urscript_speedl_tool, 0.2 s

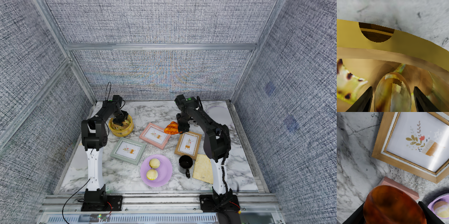R 77 773 525, -12 99 6, 6 6 -100, 73. L -333 864 639, 4 98 19, 32 -20 93, 57. Camera 896, 0 76 65, 100 0 0

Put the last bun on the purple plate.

speedl(in_tool([0.000, 0.000, 0.000, 0.00, 0.00, 0.00]), a=5) # right
rq_move(147) # right
speedl(in_tool([-0.003, 0.001, -0.001, 0.00, 0.00, 0.00]), a=5) # left
rq_move(202) # left
